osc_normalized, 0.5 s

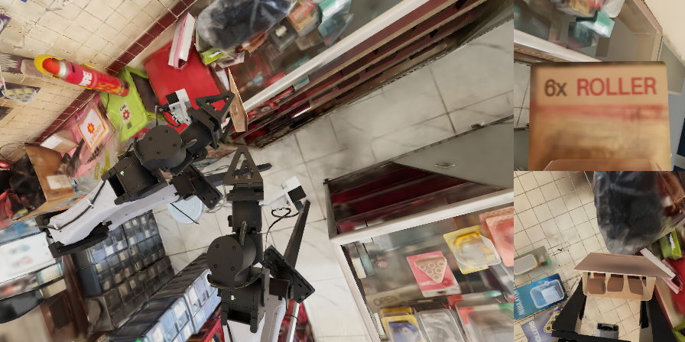R 291 72 287, 62 73 -30, -43 0 -90, 92. L 344 192 242, 84 9 -54, 54 0 84, 64. Camera 403 -31 669, -28 17 -95, 63 -71 -31

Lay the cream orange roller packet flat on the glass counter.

[0.003, -0.003, 0.002, 0.005, -0.001, -0.002, -1.00, 0.003, -0.005, 0.003, 0.002, 0.000, 0.003, -0.16]
